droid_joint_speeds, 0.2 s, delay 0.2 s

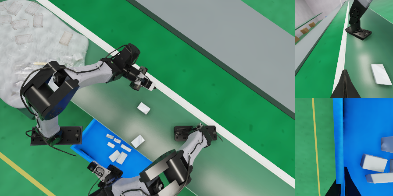R joints 119 135 83 -29 18 63, -170 98 -74, 20 27 -94, 81 -59 0, 4. L joints -47 114 65 2 57 62, 203 -107 89, -37 -83 -41, -81 51 -29, 0. Camera -4 -5 849, 20 -10 -97, -2 -100 10

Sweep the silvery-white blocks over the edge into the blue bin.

[0.00, 0.00, 0.00, 0.00, 0.00, 0.00, 1.00, -0.07, 0.27, -0.11, 0.41, -0.01, -0.03, 1.00]
